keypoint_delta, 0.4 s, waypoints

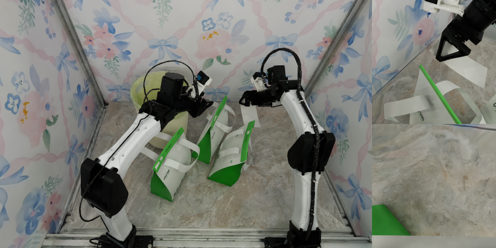R 296 689 703, -37 78 50, 93 27 26, 87. L 74 541 568, 74 37 57, 58 8 -81, 45. Camera 899, 0 77 64, 100 0 0

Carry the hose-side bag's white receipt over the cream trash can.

R502445483489467522474474530 L523501500504496499491519500
